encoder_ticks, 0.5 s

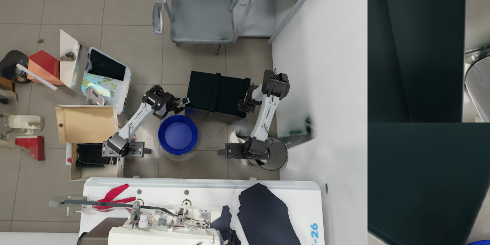R joints 147 189 83 64 28 24, -320 -2 402, -29 76 -59, 94 34 -3, 44. L joints 166 162 64 9 5 0, -286 398 434, 1 8 -100, 24 97 8, 0. Camera 18 -6 1705, -16 0 -99, -2 100 0
3715,4200,2995,2781,2363,2326,44,3933,3887,2771,2150,2101,2046,0

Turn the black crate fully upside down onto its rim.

3681,4149,2982,2798,2351,2321,43,3888,3911,2776,2149,2117,1996,0
